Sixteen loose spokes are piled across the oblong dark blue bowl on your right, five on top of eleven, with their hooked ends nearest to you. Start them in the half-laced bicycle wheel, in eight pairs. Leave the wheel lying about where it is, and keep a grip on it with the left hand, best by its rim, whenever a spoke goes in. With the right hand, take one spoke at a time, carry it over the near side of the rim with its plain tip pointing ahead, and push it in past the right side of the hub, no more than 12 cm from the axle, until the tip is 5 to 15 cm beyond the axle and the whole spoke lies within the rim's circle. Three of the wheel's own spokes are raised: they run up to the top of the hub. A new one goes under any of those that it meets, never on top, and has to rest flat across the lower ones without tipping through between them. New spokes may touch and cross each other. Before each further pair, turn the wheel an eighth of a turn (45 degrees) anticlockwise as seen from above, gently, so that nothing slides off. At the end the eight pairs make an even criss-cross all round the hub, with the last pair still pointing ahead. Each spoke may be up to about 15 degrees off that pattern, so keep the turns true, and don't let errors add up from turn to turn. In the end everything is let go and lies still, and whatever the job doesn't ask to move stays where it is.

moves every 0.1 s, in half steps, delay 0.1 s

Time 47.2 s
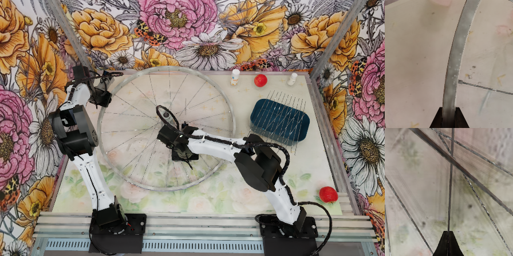C559 R496726352498597524600501504002 L408717418514588546593505463013

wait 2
R500504500502500501500
R499508502504500501500
R499512502506500499500
R501518498507500498500
R502520494505500497514
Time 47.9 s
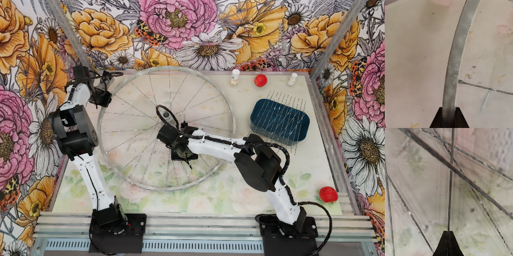C559 R495726353497596526600502504002 L408717418514588546593505463013

R505520491502500497507
R505516491501500498507
R506516489
R504514488
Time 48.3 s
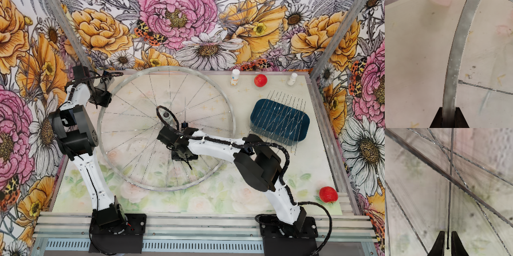C559 R496727354497596529600502503011 L408717418514588546593505463013

R503510490
R502506491
R500504490
R499500492
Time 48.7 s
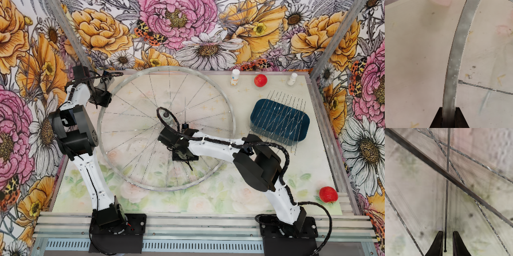C559 R496729354498596528600501503013 L408717418514588546593505463013

R499494494
R501478496
R501464496
R507424495499504502500
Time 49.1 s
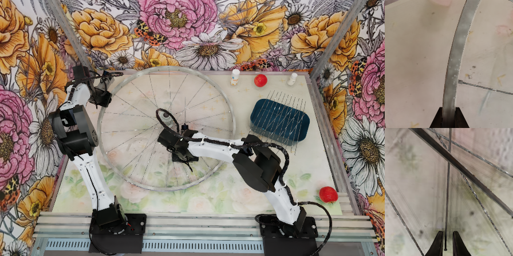C559 R496729353498596528600500504013 L408717418514588546593505463013

R511384496
R531376512499514504500
R552384528501522506500
R560416527499524504500
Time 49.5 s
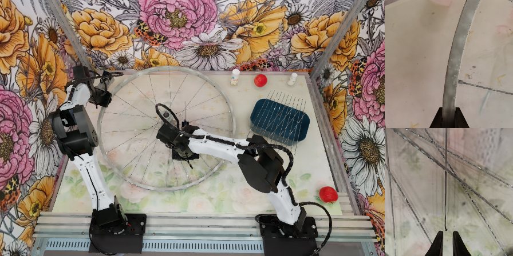C559 R498720352500596528600499502013 L408717418514588546593505463013

R577444535497530500500
R584456536497532500500
R590458535499534502500
R573458527500526503500
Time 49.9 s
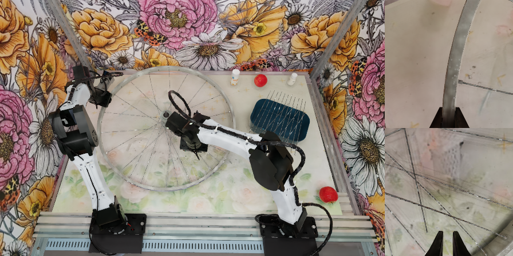C559 R508714358505596526599498488013 L408717418514588546593505463013

R574458522502528501500
R578460518504528501500
R592462519503532500500
R579462516504528501500
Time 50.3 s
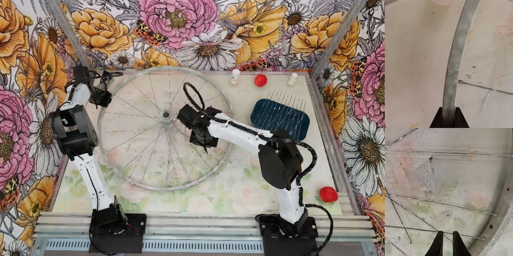C559 R519712362509597525597498475013 L408717418514588546593505463013

R577460515506528502500
R582462506507528501500
R593462502506532499500
R581462507507528501500
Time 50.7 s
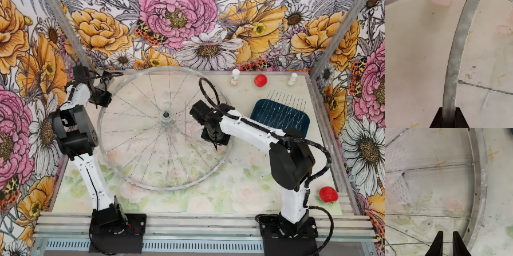C559 R531710363513596524593497462013 L408717418514588546593505463013

R582464506507528501500
R586470497506526499500
R597472493506530499500
R576470497507524501500
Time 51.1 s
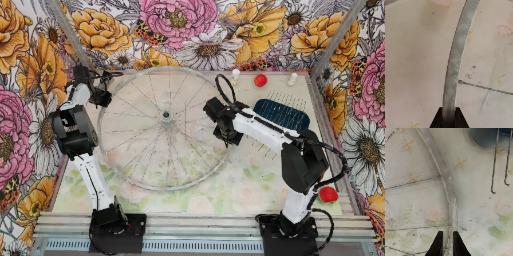C559 R543708363518596523587496450013 L408717418514588546593505463013

R574474497507522501500
R568480495507520501500
R573484491507520501500
R567482496507518501500
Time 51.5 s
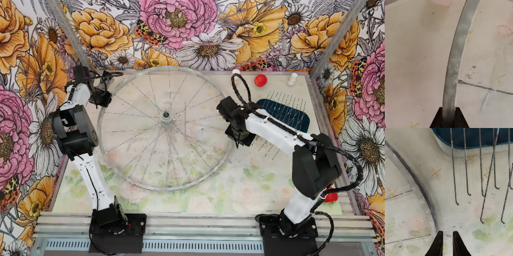C559 R555708362521595521581495441013 L408717418514588546593505463013

R554480499509516502500
R536480503509512502500
R529488502506508502500
R523492503506506502500
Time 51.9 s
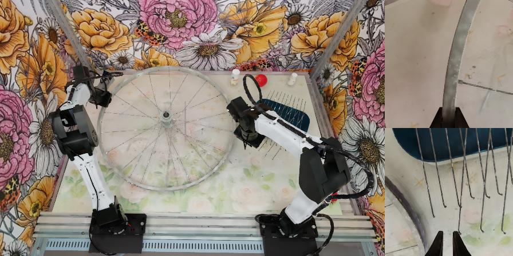C559 R562708361523595521577495436013 L408717418514588546593505463013

R524494501506506502500
R523494503506504502500
R520490503508504503500
R516492505508502503500
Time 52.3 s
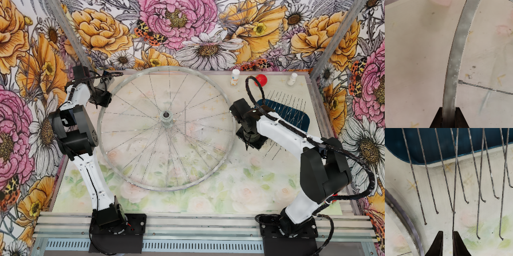C559 R564710360524595520575495434013 L408717418514588546593505463013

R515494504506502502500
R511490506506500502500
R511486506506500502500
R509484505
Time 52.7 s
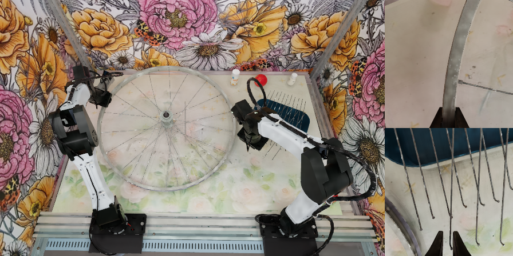C559 R565712360523595521575496434013 L408717418514588546593505463013

R510484503
R510482503
R510482503
R508484503
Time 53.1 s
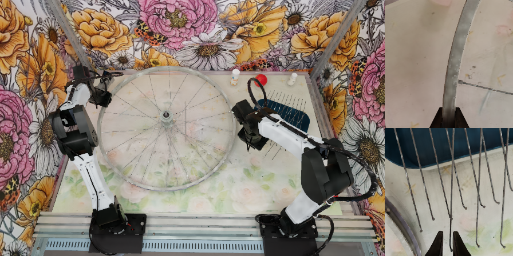C559 R566711361523595522575497433013 L408717418514588546593505463013

R504490501
hold
hold
hold
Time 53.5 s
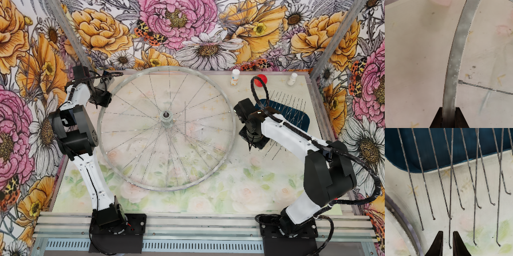C559 R566710361522595523575499434013 L408717418514588546593505463013

R501504498
R498508499
R501512498
R501518498
R500520500
R499520502
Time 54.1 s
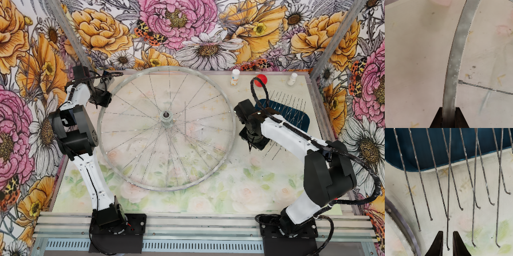C559 R567711360523595522575498434013 L408717418514588546593505463013

R499518504
R499518504
R499518504
R498518503
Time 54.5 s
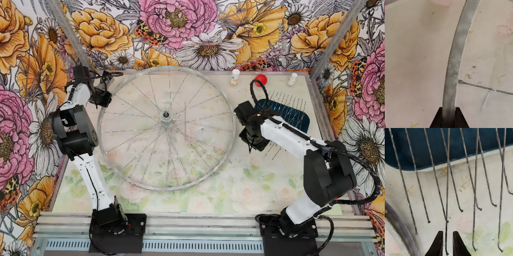C559 R567712360523595523575498434013 L408717418514588546593505463013

R499516502
R498514503
R498512503
R498512503
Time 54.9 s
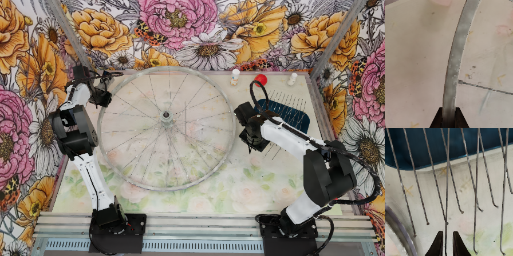C559 R567713360522595523575499434013 L408717418514588546593505463013

R499512502498502499495
R499512502498502499495
R499512502498502499495
R500510500498502499495
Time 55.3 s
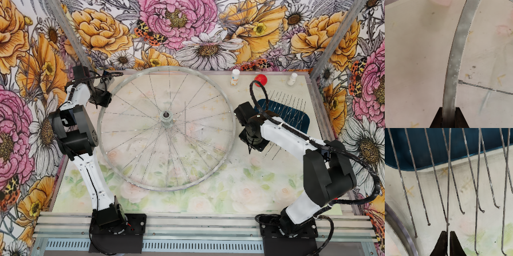C559 R567713361522595523575499434004 L408717418514588546593505463013

R500508500
hold
hold
hold
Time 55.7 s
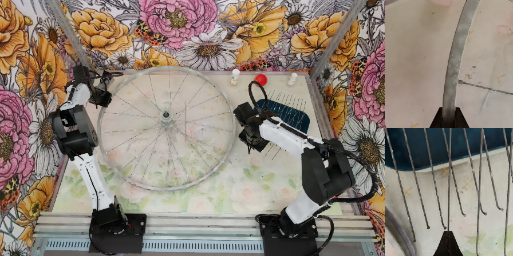C559 R567714361523595523575498433001 L408717418514588546593505463013

R501496496499500502506
R502492494
R502482494
R502472494
R491454483
R480438474
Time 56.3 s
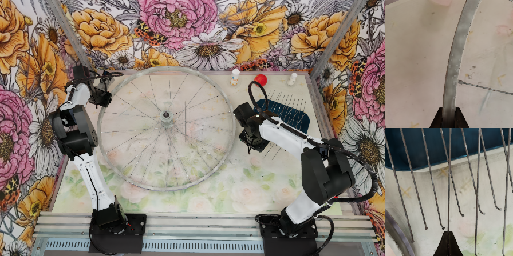C559 R568714360524595522574497433001 L408717418514588546593505463013

R461420459
R447410448505500504500
R461428459
R485450473
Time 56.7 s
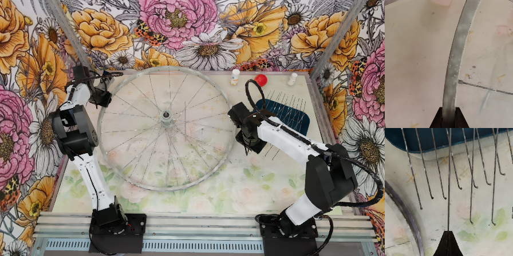C559 R561707355523595522576497435001 L408717418514588546593505463013

R504470488
R508476493
R504474498
R502474501
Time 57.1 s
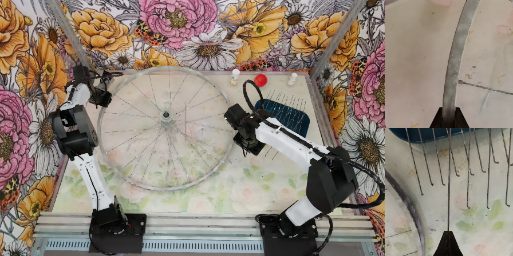C559 R560705352524595521575496434001 L408717418514588546593505463013

R500476503506500502500
R499480504
R500490503
hold
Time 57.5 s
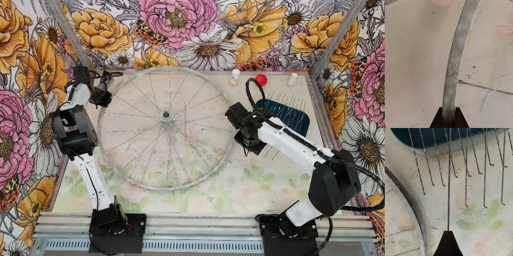C559 R560702352523595523574498433001 L408717418514588546593505463013

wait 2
R486508486499492502500
R469512471499482502500
R451518452499472502500
R438526436498464503500
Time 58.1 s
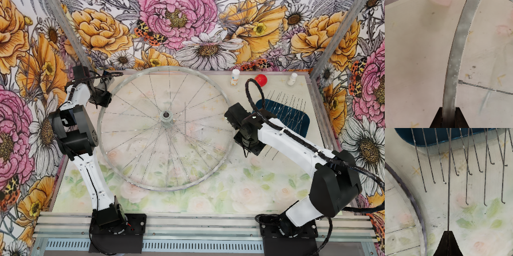C559 R559701351522595524577498436001 L408717418514588546593505463013

R440528437498464503500
R440530437498466503500
R437530438496464505500
R437530435496464505500
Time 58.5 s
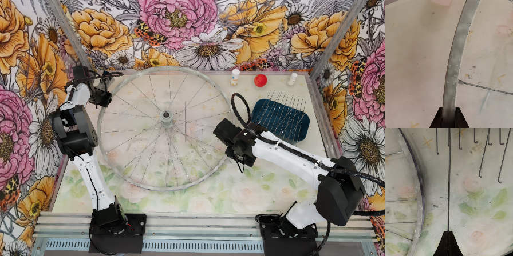C559 R549704341517595528587498451001 L408717418514588546593505463013

R436530432496464505500
R435530431495464506500
R438530431495466506500
R436524429495466506500
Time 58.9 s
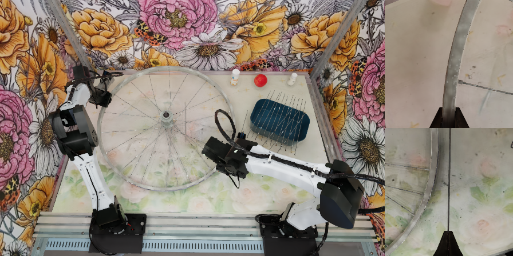C559 R539706331511595531595499469001 L408717418514588546593505463013

R436520427495466506500
R437518425493466505500
R438516423493472505500
R437512425493476502500
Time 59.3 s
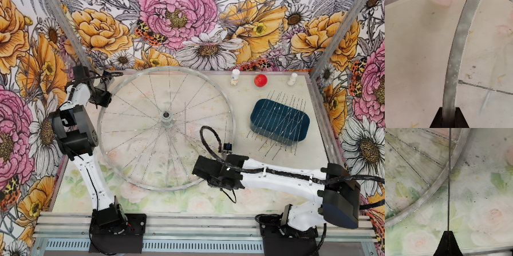C559 R530707321503595532599501489001 L408717418514588546593505463013

R433510424493480502500
R445510441493488502500
R451514439493494499500
R454518436492500497500
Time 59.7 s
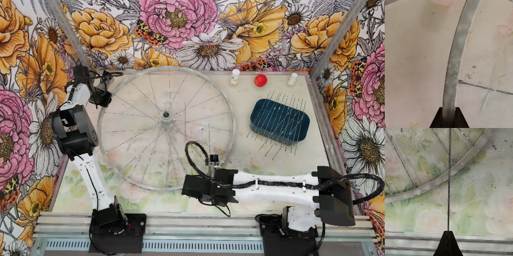C559 R520706311497595532600503500001 L408717418514588546593505463013

R445520424492502497500
R460520441494502498500
R468530444495504496500
R468540444495506493500
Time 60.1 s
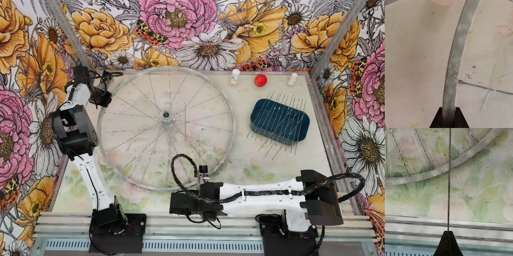C559 R511707302495595531600504502001 L408717418514588546593505463013

R460548438495504493500
R465546442497504495500
R475544455497504498500
R479540466
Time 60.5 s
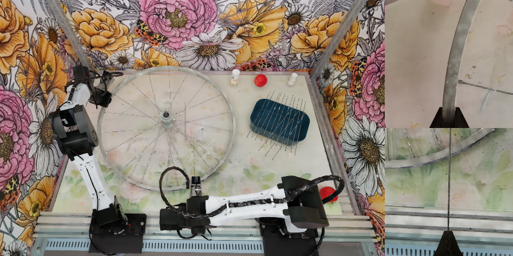C559 R505712294498595531600502502001 L408717418514588546593505463013

R479540471
R478540473
R481536475
R483534476
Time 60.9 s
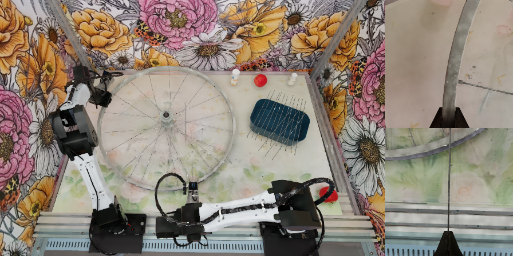C559 R503715291498595531600502500001 L408717418514588546593505463013

R488528480
R488528483
R488530486
R487534487
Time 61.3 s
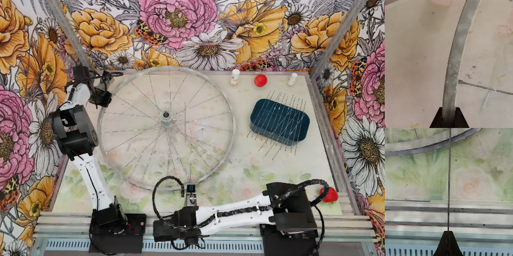C559 R501717289497595531600503499001 L408717418514588546593505463013

R490532487
R493526487
R497522488
R497520488
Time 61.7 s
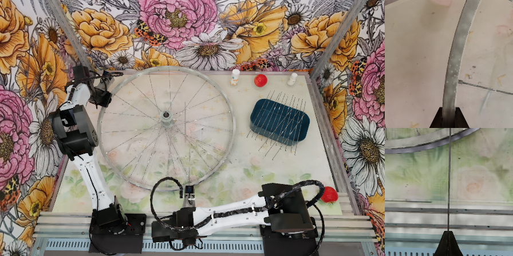C559 R500719289497595531600503499001 L408717418514588546593505463013

R499520489
R499520489
R500518490
R501512493
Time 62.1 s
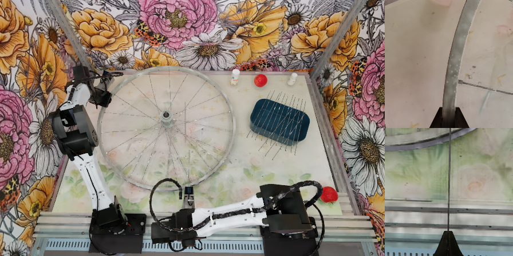C559 R500720288498595531600502500001 L408717418514588546593505463013

R501506496
R501502496
R502502497
hold
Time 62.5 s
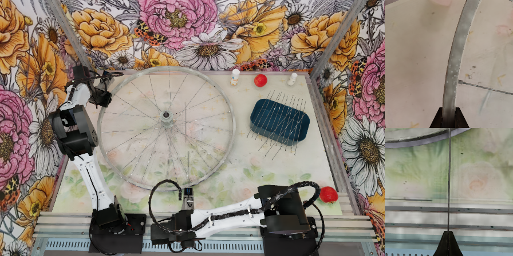C559 R499721288498595531600502500001 L408717418514588546593505463013

hold
hold
hold
hold
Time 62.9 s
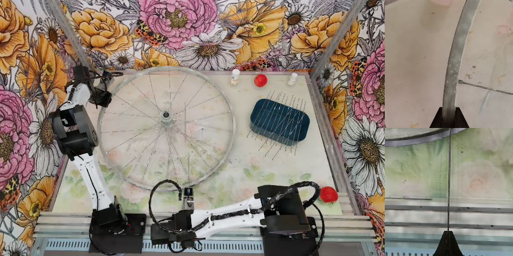C559 R499721288498595530600502500001 L408717418514588546593505463013

R502502527501500498500
R500502551504500498500
R502502575
R503502596507500498500
R505500603507498498500
R505500578507494498500
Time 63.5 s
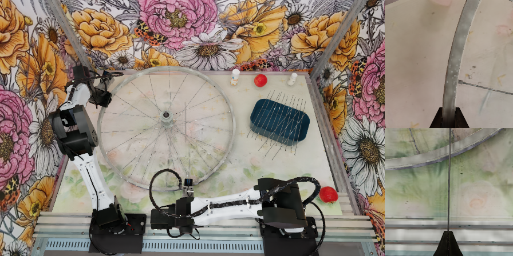C559 R499721298499595530600502497001 L408717418514588546593505463013

R506500576507492498500
R507498582507492498500
R507498597507494498500
R507498585507494498500
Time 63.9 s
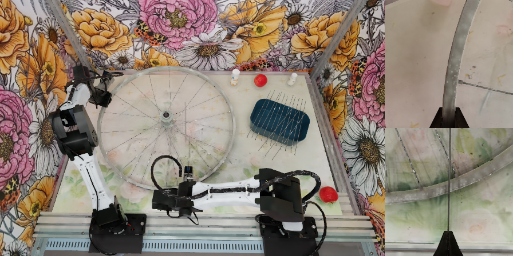C559 R499721309499595531600502497001 L408717418514588546593505463013

R504498582507494498500
R499500583508492499500
R496500596510492500500
R494496582509494502500
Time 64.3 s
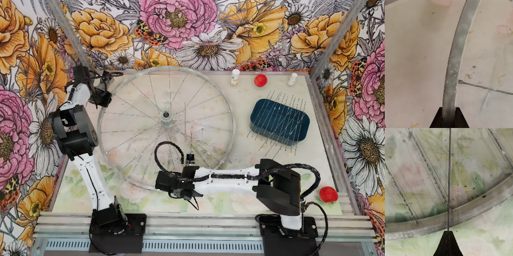C559 R501722321500595531600501497001 L408717418514588546593505463013

R492494585512494501500
R490494587513494503500
R490494594514494501500
R494494589514496501500
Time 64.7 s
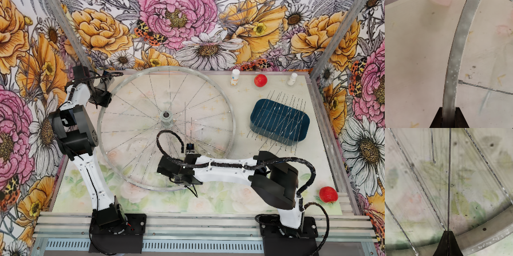C559 R501723332500594533600501497001 L408717418514588546593505463013

R494494579514496501500
R492494565513494500500
R494496559512496501500
R495494555512496501500
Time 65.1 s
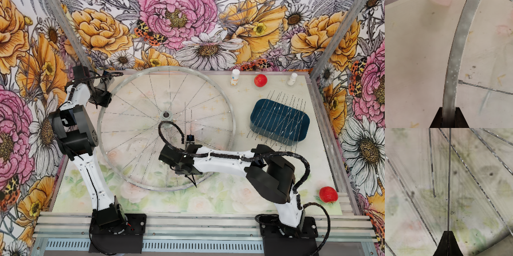C559 R500724341500594535600501498001 L408717418514588546593505463013

R497494549512498501500
R495492545512498501500
R493490541512498501500
R493492545512498501500
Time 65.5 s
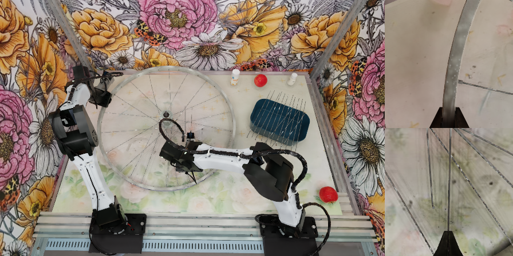C559 R501725343501594535600500498001 L407717418513588546593505463013

R494494549512496501500
R495494552512496501500
R494494549513496503500
R493492545512498504500
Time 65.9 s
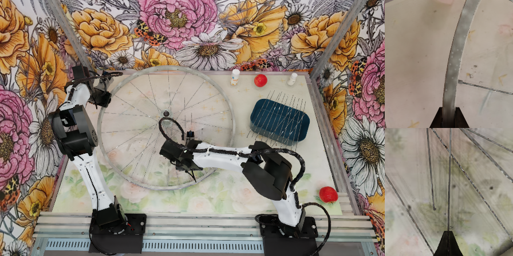C559 R501726345501594535600499498001 L407717418513588546593505465013

R492490539512498504500
R492488539512498504500
R490488538512498504500
R490488538512498504500
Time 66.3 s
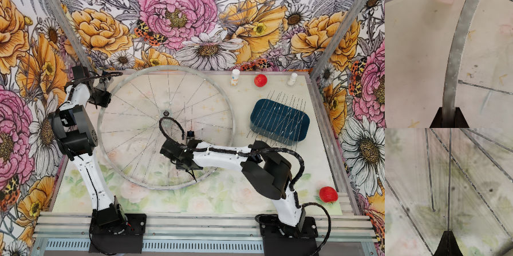C559 R501726346502594535600499498001 L407717418513588546594505465013

R490488535512498504500
R489488524509498505500
R499496502
R503502490
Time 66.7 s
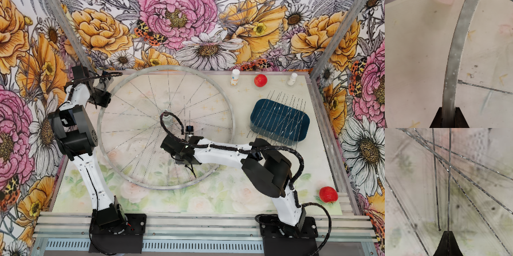C559 R500725352498591541600502499001 L407717418513588546593505464013

R506504487
R506504487
R509504489
R507502491
R506502492
R505502494
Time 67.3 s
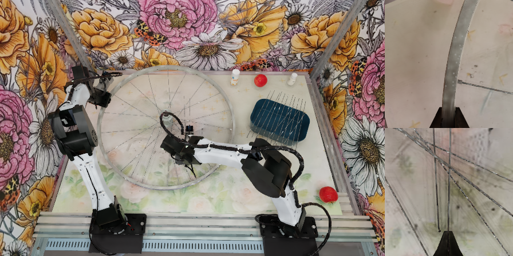C559 R500725352499591541600502500001 L407717418513588546593505464013

R501500496
R501500496
hold
hold
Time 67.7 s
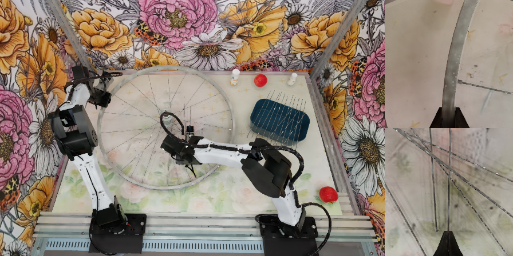C559 R500725352499591540600501499001 L407717418513588546593505464013

hold
R500504500
R502508501497496500500
R500512503497494500500
R501514506496494499500
